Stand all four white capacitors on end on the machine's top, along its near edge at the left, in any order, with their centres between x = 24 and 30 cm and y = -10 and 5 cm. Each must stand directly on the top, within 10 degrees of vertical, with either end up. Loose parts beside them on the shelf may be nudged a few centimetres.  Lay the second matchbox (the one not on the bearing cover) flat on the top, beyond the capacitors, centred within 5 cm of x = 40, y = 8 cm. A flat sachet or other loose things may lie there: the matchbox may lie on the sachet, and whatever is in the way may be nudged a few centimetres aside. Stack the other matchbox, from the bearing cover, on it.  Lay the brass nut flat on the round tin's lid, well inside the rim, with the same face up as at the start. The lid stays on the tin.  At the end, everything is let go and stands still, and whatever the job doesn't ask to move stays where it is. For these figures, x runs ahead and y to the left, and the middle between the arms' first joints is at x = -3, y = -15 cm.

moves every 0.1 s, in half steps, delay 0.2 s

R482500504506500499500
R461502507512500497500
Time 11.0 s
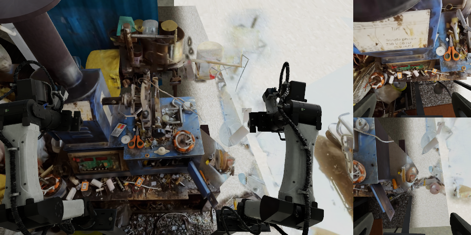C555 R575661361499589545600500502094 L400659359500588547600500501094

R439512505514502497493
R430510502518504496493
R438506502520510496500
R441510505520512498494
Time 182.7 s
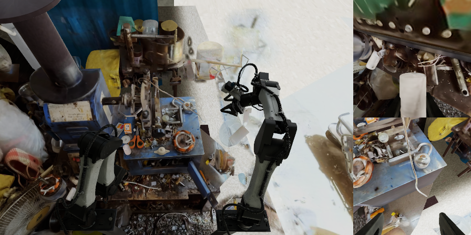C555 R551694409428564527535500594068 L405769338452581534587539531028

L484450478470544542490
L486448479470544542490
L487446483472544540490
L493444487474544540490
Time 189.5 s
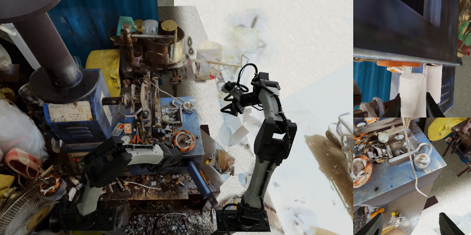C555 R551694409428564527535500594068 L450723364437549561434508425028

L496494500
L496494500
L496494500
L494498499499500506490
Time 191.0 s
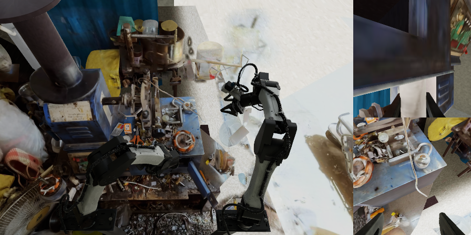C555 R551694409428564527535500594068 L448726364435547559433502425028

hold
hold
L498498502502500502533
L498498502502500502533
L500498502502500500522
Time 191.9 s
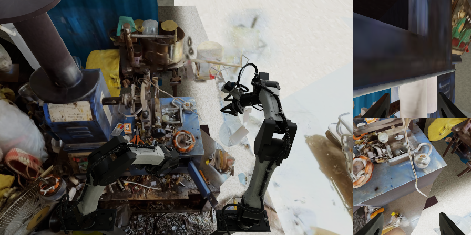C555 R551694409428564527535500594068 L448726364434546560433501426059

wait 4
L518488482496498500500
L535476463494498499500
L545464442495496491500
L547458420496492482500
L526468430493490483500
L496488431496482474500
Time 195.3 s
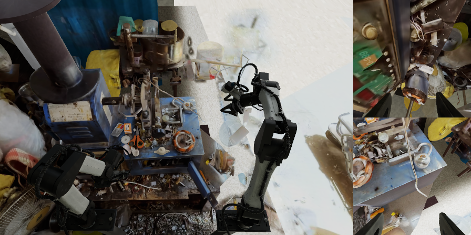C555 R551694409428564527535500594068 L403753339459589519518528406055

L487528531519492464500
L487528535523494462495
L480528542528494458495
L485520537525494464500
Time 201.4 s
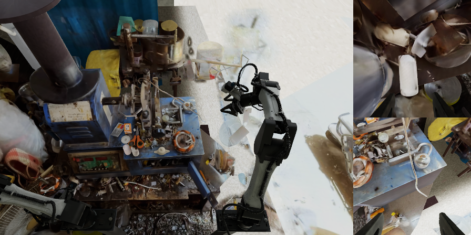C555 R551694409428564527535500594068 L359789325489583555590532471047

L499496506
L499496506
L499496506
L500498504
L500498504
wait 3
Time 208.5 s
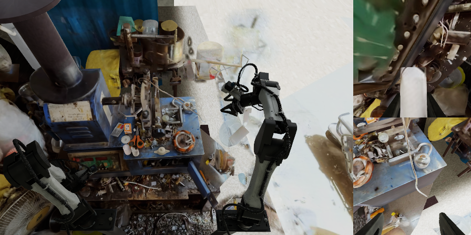C555 R551694409428564527535500594068 L386758343495592538548536420030

L558454481472516540490
L552450485476514542490
L547444488480512544490
L544434498486512549490
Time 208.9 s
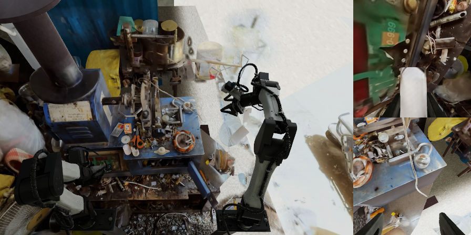C555 R551694409428564527535500594068 L402751344489594531525533409030

L542428502489514551490
L540428498491516553490
L537428493493516556490
L535428489495518558490
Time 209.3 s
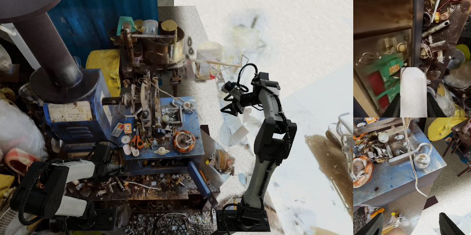C555 R551694409428564527535500594068 L417743346479593531502532405030

L535426491497518558490
L535422493499520558490
L536414499503522558490
L540410504507526559490
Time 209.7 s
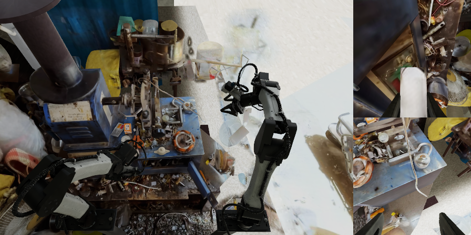C555 R551694409428564527535500594068 L429736346469589532483528406030

L539410508509528561490
L539408512509530561490
L534412521511528561490
L532414527511530559490
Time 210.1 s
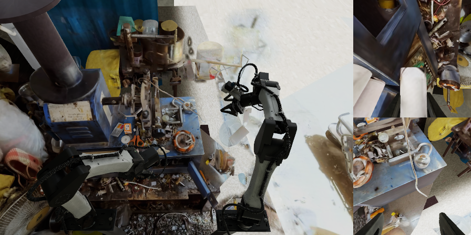C555 R551694409428564527535500594068 L444728346459582539462524410030

L512426525511524553490
L513432531509526553490
L519438538509526555490
L513444535508524547490
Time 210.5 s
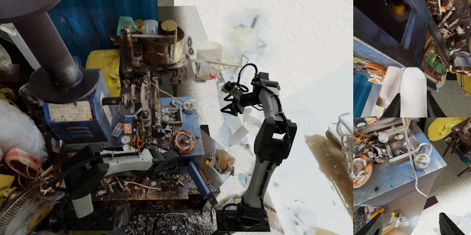C555 R551694409428564527535500594068 L454722349451574546449518416030

L506454543506522543490
L496458544504520543490
L496460546505518539490
L492466545505518535490
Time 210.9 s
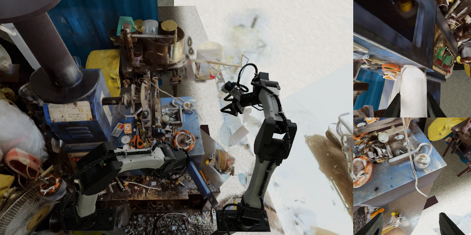C555 R551694409428564527535500594068 L460721353447569550441513420030

L480466544507516533490
L480466546507514529490
L482468547510512527490
L486468541510510523490
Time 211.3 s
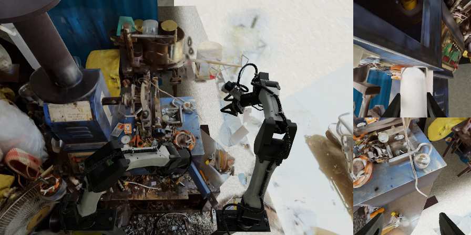C555 R551694409428564527535500594068 L462722357445566552437508423030

L487470537510510519490
L483474537509508517490
L479476536509508517490
L477478534509506517490
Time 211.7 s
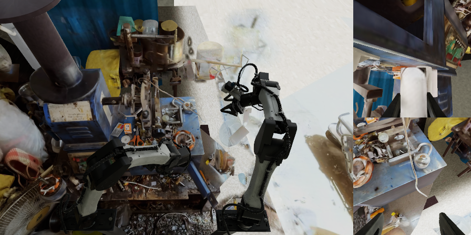C555 R551694409428564527535500594068 L462722359445565552436507424030

L480476526509506517490
L482476520507508517490
L480476518506508519490
L480474518506506519490
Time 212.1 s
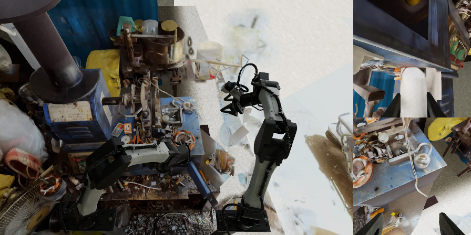C555 R551694409428564527535500594068 L462723361446565553436508423030

L478474516506506519490
L478474516506506519490
L478474516506506519490
L478474516506506519490
L478474516506506519490
L478476516506506519490
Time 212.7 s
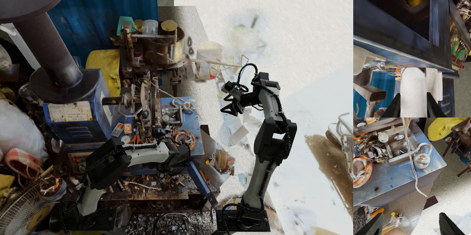C555 R551694409428564527535500594068 L462723361446565553436508424030

L481478512505504516490
L485482507503502512490
L488484503503502510490
L490486503503502510490
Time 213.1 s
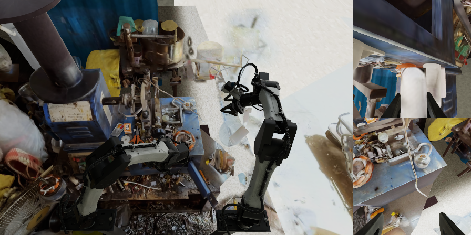C555 R551694409428564527535500594068 L461721363444562555434507425030

L490486503503502510490
L490488501501502508490
L490488501501502508490
L490488501501502508490
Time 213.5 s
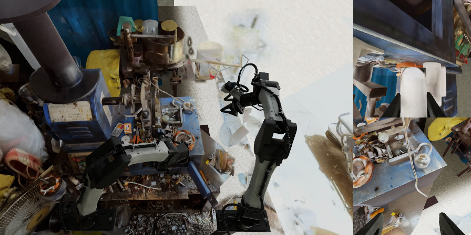C555 R551694409428564527535500594068 L460721363444562555434507425030

L490488501501502508490
L490488501501502508490
L490488501501502508490
L490488501501502508490
L490488501501502508490
L492488501501500508490
L492492499
L496494500
L500496502
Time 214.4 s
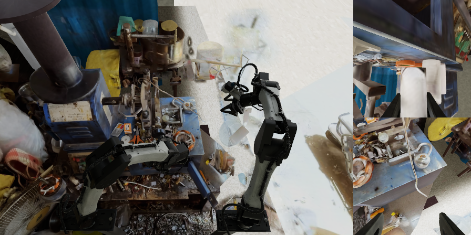C555 R551694409428564527535500594068 L459720363442560556433505426030

hold
hold
hold
hold
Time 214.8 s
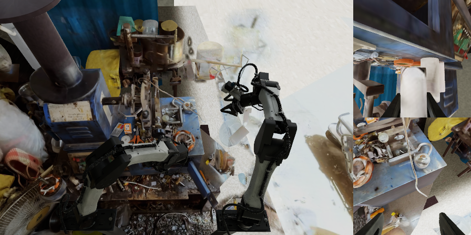C555 R551694409428564527535500594068 L459720363442559556433504426030

hold
L504498502
hold
hold
hold
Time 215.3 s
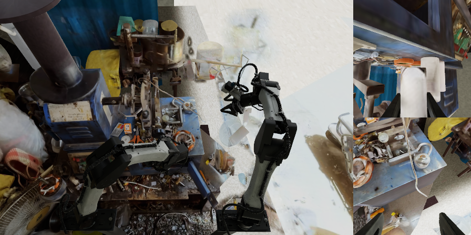C555 R551694409428564527535500594068 L459720363442559556433504426030

hold
L500504500
L498510502500500502490
L496514500
L496518500498500504490
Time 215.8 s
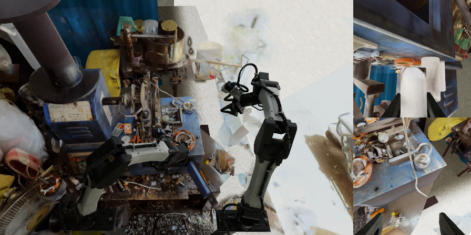C555 R551694409428564527535500594068 L459720363442559556433504426030

L496518500498500504490
L496518500496500504490
L496518500
L496518498498500504490
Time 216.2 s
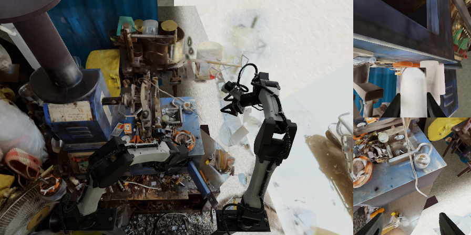C555 R551694409428564527535500594068 L459722363440558555433501425030

L498514498
L498512498
L500506500
hold
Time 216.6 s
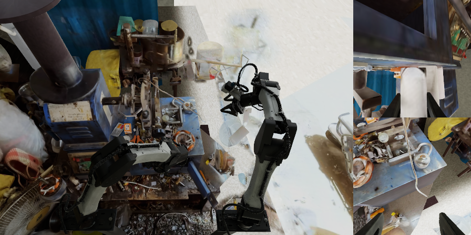C555 R551694409428564527535500594068 L458724363439558554433499425030

hold
hold
hold
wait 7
L498502498498500500531
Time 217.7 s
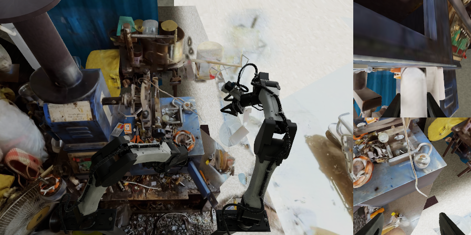C555 R551694409428564527535500594068 L458724363439558554433500425030

L498502498498500500531
L498502498498500500520
hold
L498502498
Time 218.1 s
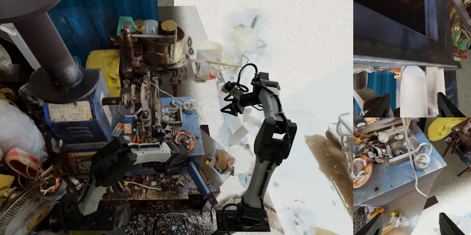C555 R551694409428564527535500594068 L458724363439558554433500425059

L498502498
L498502498
L498502498
L498500498
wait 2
L516484477496500500500
L532468459492498501500
L539434445499494490500
L546406436506490478500
L508414432510480475500
L473416437513472471500
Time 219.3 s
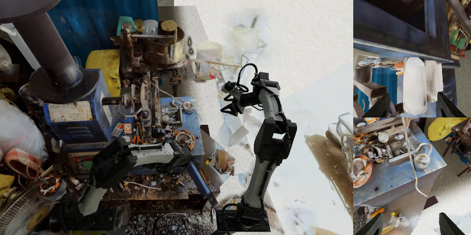C555 R551694409428564527535500594068 L464718358441559555434503425059

L450430451515464465500
L439452458515462463500
L435474466516458461500
L432486476518456459500
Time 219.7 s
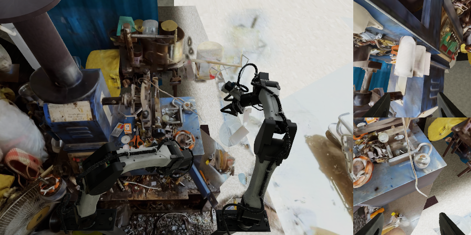C555 R551694409428564527535500594068 L460710352444563553444518419059

L435494484520454456500
L443500489522456452500
L448504493525456450496
L450508496527456450500
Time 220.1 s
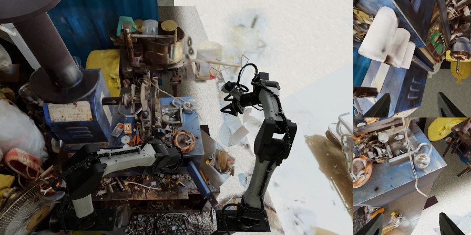C555 R551694409428564527535500594068 L447709350442567547464530412059

L452510500529456450500
L456514502529456450500
L457514504529456450500
L459514504529456450500
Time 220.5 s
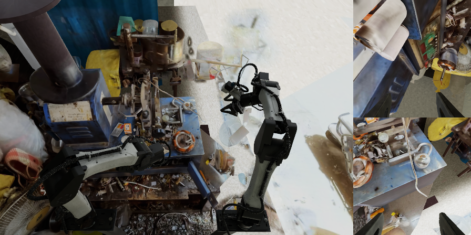C555 R551694409428564527535500594068 L435711349444571542489544411056

L460516502531456451500
L462516503530458453500
L461520505530458453500
L465520509532458455500
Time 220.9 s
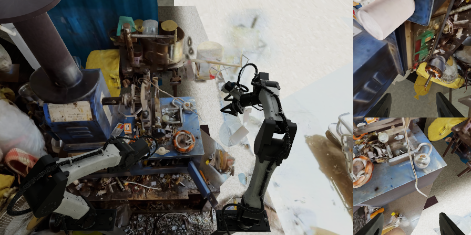C555 R551694409428564527535500594068 L423714348447575538516554417056

L467522513532458455495
L469524515534458457495
L470528519536458457500
L472530522538460459500
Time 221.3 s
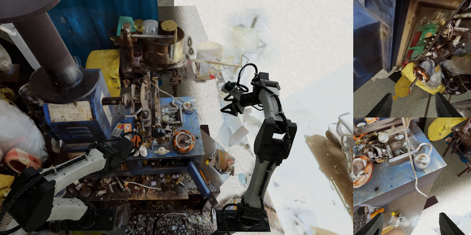C555 R551694409428564527535500594068 L411719346449579534544558431052

L473530528538460461500
L475530534540460461500
L473534536542458462500
L473538536541458464500
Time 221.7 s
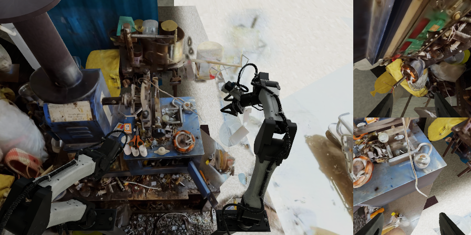C555 R551694409428564527535500594068 L401727344450582530564557449052

L473538538541460466500
L474536542543460466500
L472536542543460468495
L470534542543460468495
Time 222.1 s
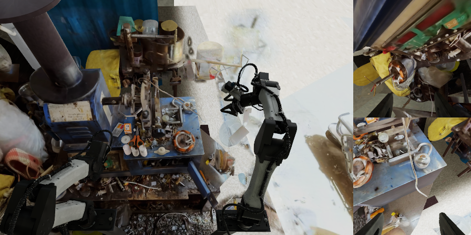C555 R551694409428564527535500594068 L394734343452583527578555469052

L468530543547460470500
L466528547549460470500
L464526547551462472500
L462524547550462474500
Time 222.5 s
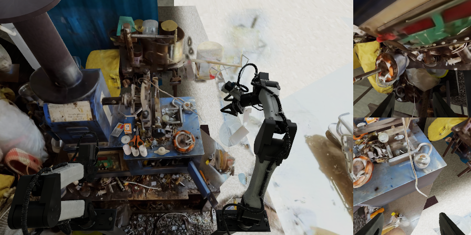C555 R551694409428564527535500594068 L386742341455586524588548494047

L462520549552462477500
L457518550552462477500
L455518550552462479500
L452518548552462481500
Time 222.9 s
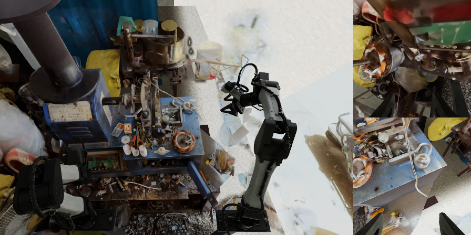C555 R551694409428564527535500594068 L377751338458588522590537523047

L451520550554464481495
L449522550556464483495
L445528557558464485500
L440532565559464487500
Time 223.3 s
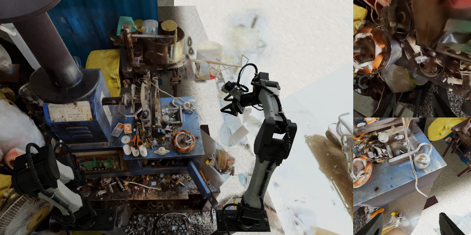C555 R551694409428564527535500594068 L371759335462590522585524547043

L446540567555468489500
L445540575553472493500
L449524580550482498500
L455526576546486500500
